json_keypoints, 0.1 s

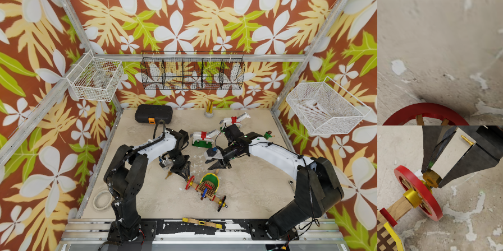R 246 -34 132, -21 76 -62, 97 25 -2, 32. L 216 72 73, -42 -37 -83, 89 -36 -29, 19. Camera -50 65 799, 63 0 -78, 0 -100 0
{"right": {"points": [271.2, -125.1, 205.7, 220.5, -41.0, 132.1, 270.8, -27.8, 130.9]}, "left": {"points": [267.0, 116.4, 172.0, 233.6, 64.6, 67.1, 198.7, 78.7, 78.7]}}

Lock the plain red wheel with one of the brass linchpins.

{"right": {"points": [271.1, -125.3, 205.7, 220.2, -41.1, 132.2, 270.6, -27.9, 130.9]}, "left": {"points": [265.3, 118.2, 166.7, 223.2, 70.1, 64.7, 205.5, 77.2, 70.7]}}
